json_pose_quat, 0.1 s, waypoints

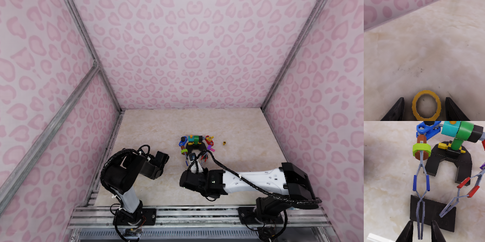R 175 13 130, 68 18 -71, 30 -95 5, 22. L 296 317 13, 58 65 -49, 74 -67 -1, 51. Camera -133 67 872, 66 0 -75, -1 -100 -1
{"right": {"position": [0.175, 0.013, 0.130], "rotation": [0.036, -0.913, -0.152, -0.377], "gripper": 0.022}, "left": {"position": [0.296, 0.317, 0.013], "rotation": [0.208, -0.792, -0.346, -0.458], "gripper": 0.051}}

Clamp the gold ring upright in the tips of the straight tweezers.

{"right": {"position": [0.175, 0.012, 0.131], "rotation": [0.034, -0.914, -0.154, -0.375], "gripper": 0.021}, "left": {"position": [0.297, 0.316, 0.013], "rotation": [0.203, -0.793, -0.345, -0.459], "gripper": 0.052}}
